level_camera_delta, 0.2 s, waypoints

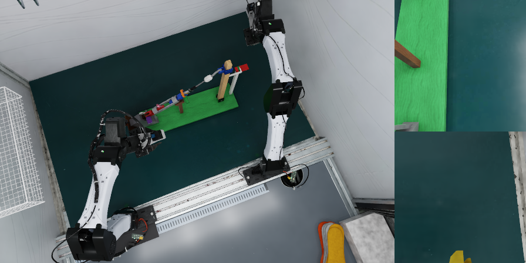R 239 943 667, -4 87 50, 96 -12 27, 16. L -156 921 208, 64 68 35, 31 19 -93, 41. Camera 1093, 0 97 25, 100 0 0

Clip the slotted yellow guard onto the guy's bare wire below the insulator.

R497444476506502497484 L512496502507484502499
